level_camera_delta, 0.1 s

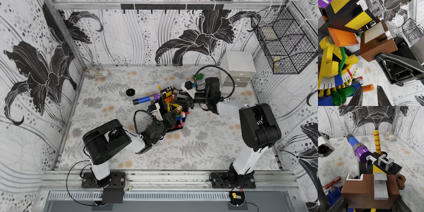R 92 747 504, -94 27 23, 24 0 97, 60. L 70 775 424, 58 16 80, 49 -85 -18, 19. Camera 903, -1 86 52, 100 1 0

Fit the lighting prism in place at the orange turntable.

R502503501500500500459 L500500500500500500501
